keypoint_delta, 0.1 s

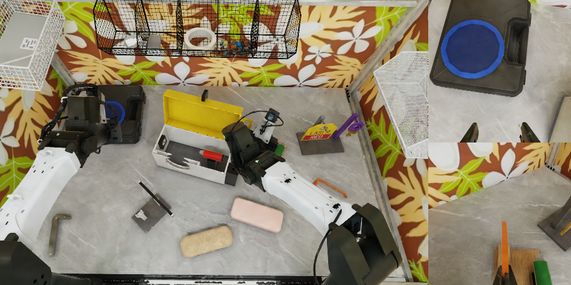R 164 666 380, 44 45 78, 86 3 -50, 5. L -304 656 380, -10 78 62, 99 0 16, 38. Camera 834, 1 89 46, 100 -1 0

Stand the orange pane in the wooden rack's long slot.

R500509500504501496495501501 L500500500496499499505500501
